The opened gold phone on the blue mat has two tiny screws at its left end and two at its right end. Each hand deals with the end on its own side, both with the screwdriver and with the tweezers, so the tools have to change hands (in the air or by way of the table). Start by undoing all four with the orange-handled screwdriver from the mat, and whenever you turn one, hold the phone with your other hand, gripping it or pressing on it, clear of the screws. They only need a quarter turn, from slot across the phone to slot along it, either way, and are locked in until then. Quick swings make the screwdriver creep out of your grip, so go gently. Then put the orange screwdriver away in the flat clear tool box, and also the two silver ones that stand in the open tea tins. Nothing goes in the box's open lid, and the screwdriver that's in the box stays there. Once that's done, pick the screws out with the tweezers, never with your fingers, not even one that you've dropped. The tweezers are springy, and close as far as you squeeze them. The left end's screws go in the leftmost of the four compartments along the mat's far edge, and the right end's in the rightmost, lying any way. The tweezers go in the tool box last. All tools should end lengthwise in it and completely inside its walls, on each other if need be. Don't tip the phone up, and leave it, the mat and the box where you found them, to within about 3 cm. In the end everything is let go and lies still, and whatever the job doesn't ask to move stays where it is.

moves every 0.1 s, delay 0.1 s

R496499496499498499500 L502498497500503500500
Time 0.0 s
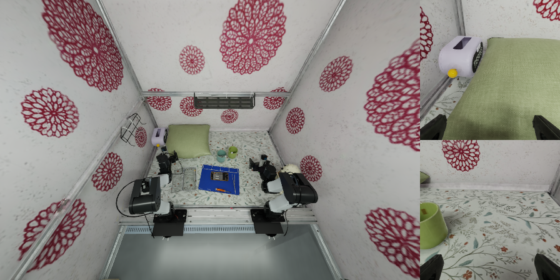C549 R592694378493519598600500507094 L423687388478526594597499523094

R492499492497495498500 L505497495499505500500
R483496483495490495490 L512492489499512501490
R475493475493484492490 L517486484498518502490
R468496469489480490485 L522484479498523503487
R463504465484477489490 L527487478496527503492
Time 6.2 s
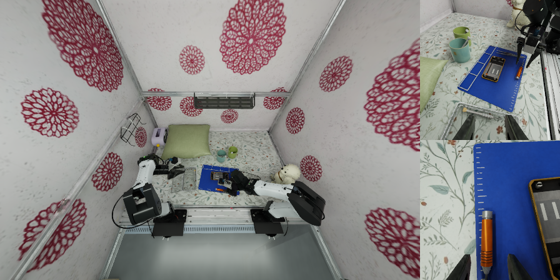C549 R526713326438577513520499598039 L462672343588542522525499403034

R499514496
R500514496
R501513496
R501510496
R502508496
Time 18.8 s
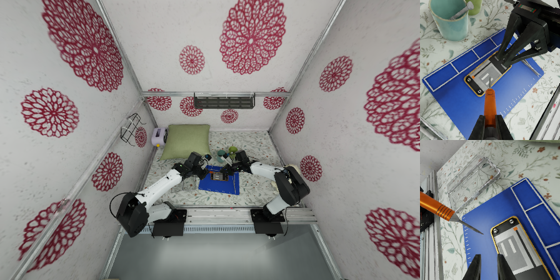C549 R522697352417556504539553576017 L501683345557577529565478428013

R509513500485521493494 L497511501483475520490
R509513499484521493500 L496511500483475520490
R510513498484521493500 L495511499483476520490
R511513498484521493500 L495511498483476520490
R511514496484520493500 L494511497483477521490
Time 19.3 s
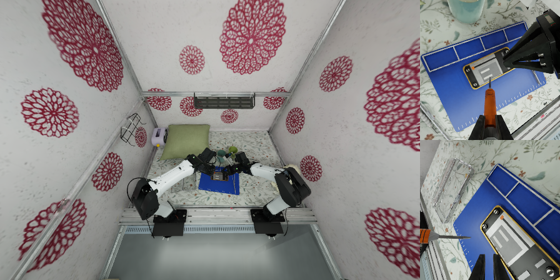C549 R525702354424564513560561551010 L507683346537590523584478451013

R511515495484519492500 L494510495482477521490
R510513495487516493490 L494510493482478522490
R509511495489512494490 L493510492482478523490
R507508495493508496500 L490511492483480522490
R504505495496504497500 L487513492484481522490
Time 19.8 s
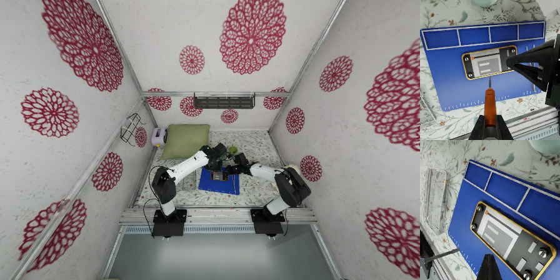C549 R528706353432571516573564526000 L514683347519598511596484476014

R503503496499502498500 L481515494488486519490
R502503496 L477516494491491516490
R501502496 L476516495494495514490
R501502495 L479515498495496512490
R501502496 L480517500496497511490
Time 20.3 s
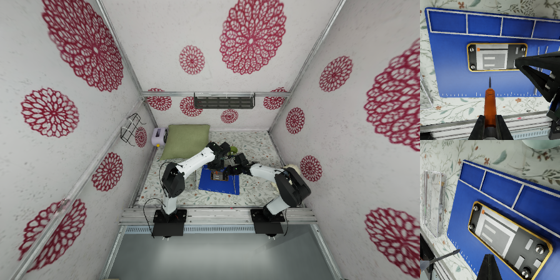C549 R529707353433573516574563523000 L514685347509600502599491490014

R502501496 L479518502496498511490
R502500498 L480517501497499510490
R501498499 L481516499497499510490
R500498500 L483515498497500510490
L485513498497500510490
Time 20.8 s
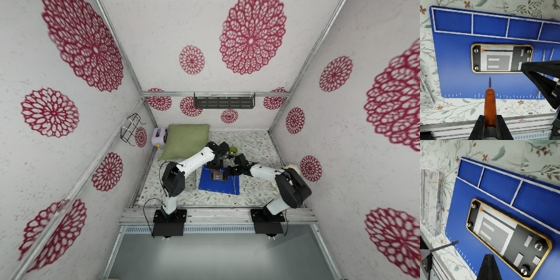C549 R529707352434573516575562523000 L512687348508600501599492493014

L485513498498500510490
L485513498498500509490
L486511498498500509490
L488507498498500507490
L492503499499500504490
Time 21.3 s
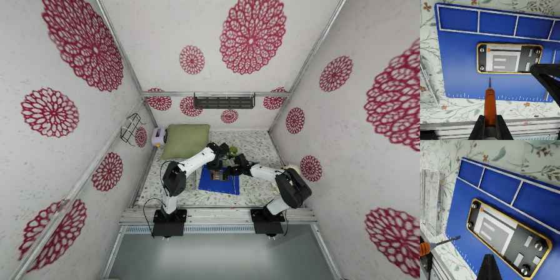C549 R529707352434573516575563523000 L510689347503600500600497493014

L495500500
L498499500
hold
hold
hold
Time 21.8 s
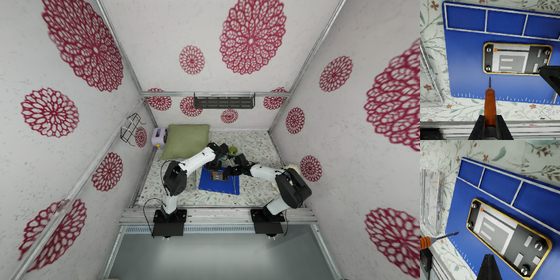C549 R529707352434573516575562523000 L508690347499600499600501493014

hold
L501498499
L501498499
L501498500
L501498500
L501498500
L501498500
L501498500
L501498500
L501498500
L501498500
L501498500
R500502500497503501500 L501501502
R500504500495505501500 L500505503500501500490
R501509500490510502500 L500511505
R501512500486514503500 L499515507500501501490
R501516500483518503500 L499514507
R500518501482519503500 L500513506
R500520502482519503500 L501510505
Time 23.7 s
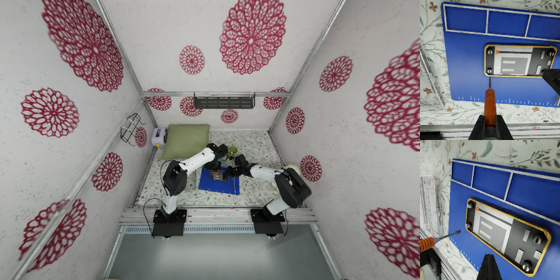C549 R530709351434574516575566506000 L508692348500600499600500492014

R500520503483519503500 L501509504
R500519503488514503500 L500508504
R500518503492510502500 L500508503
R499514504495507501500 L499508503
R499513505497505501500 L499507502
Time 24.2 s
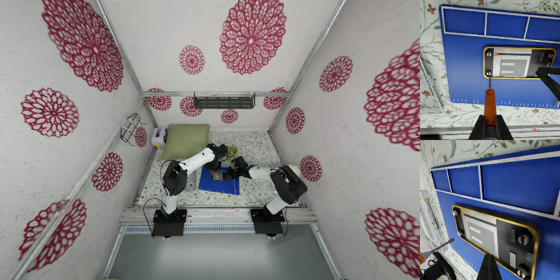C549 R530715351435574515572567483000 L508693349500600500600500492014

R499513504498503501500 L499507502
R500515503 L499507501
R501515502 L499506501
R501513502 L499504501
R500510502
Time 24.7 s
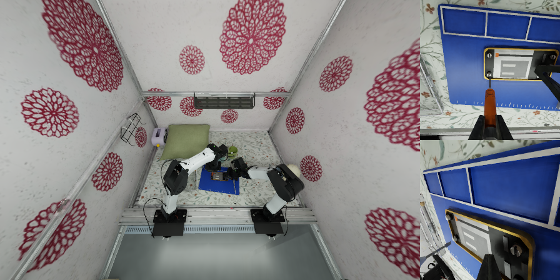C549 R530718351435574515572567482000 L508695349499600499600501492014

R500508502
R500507502
R500507501
R500507501
R500507500
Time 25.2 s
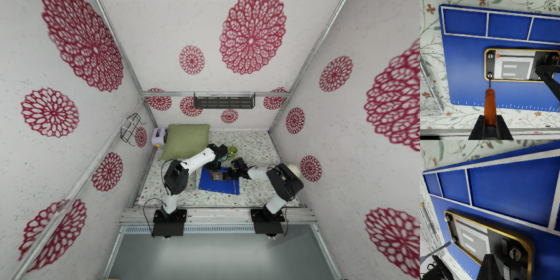C549 R530719351434574515572567482000 L508695349499600499600501492014

R500506500
R500503500
R501503499
R501503499
R502503498
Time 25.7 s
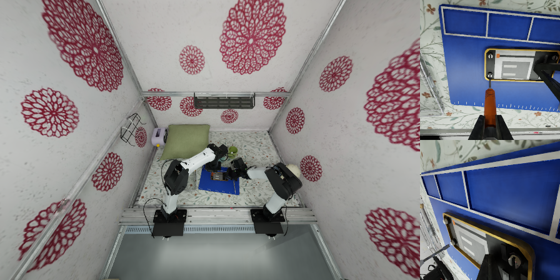C549 R529720352434573515571568482000 L508695349499600499600501492014

R502503498
R502503498
R502503498
R502503498
R502503498
R502503498
R502503498
R502503498
R502502498
R502503498
R502503498
R502502499
R502502499
R502502498
R502502498 L501501500
R502502498 L501502501
R502502498 L501503501
R501502498 L501504501
R501502498 L500504501
R501502498 L500505500
R501502498 L499505500
R501501499 L499505499
L499506499
L499507499
L499507499
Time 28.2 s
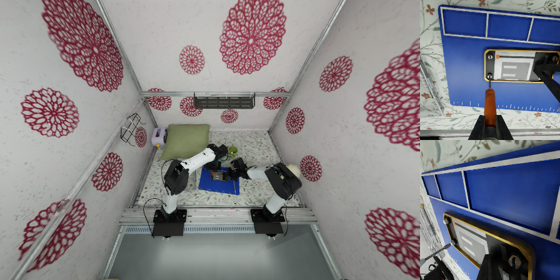C549 R529720352434573515571568481000 L508695349499600499600501492014

L499506499
L499505499
L499505499
L499505499
L499504499
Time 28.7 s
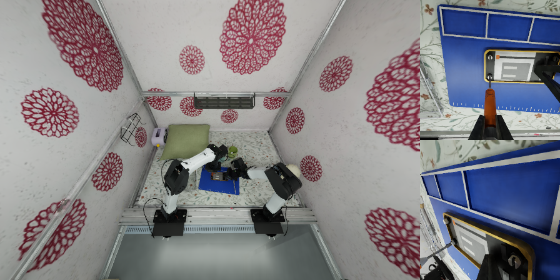C549 R529720352433573515571568481000 L508696349499600499600501492014

L500502500
L499502499
L499502500500504500490
L500502500500509500490
L500502499500519500490
L500502500500528500490
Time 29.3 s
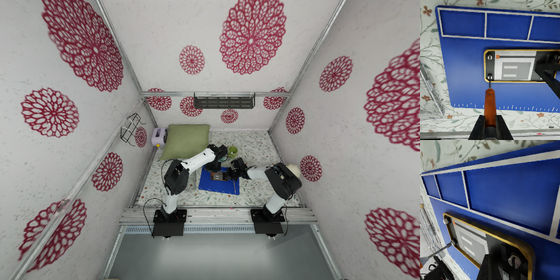C549 R529720352433573515571568481000 L508696349499600499599501487014

L500502500500535500490
L500502499500540500490
L500502499500542500490
L500502499500544500490
L500502499501544500490
